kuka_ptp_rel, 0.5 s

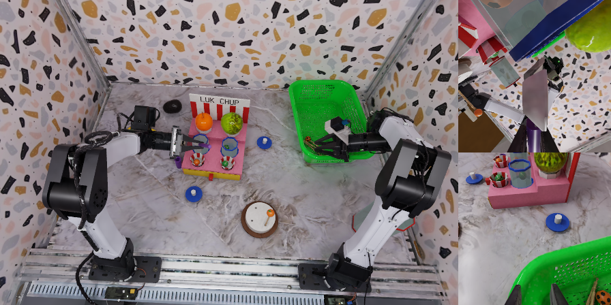R joints -18 117 87 -72 -59 -102, 378 -276 129, 17 85 -49, 98 -20 -1, 25. L joints -5 104 58 -10 74 -90, 351 113 149, 8 -97 -22, 82 -6 57, 12. Camera -102 14 843, 53 0 -85, 4 -100 2

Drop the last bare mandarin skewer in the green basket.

R: PTP_REL {A1 4.08, A2 -9.87, A3 -17.80, A4 7.95, A5 -4.14, A6 0.66}
R: GRIP(25.5)
L: GRIP(4.5)
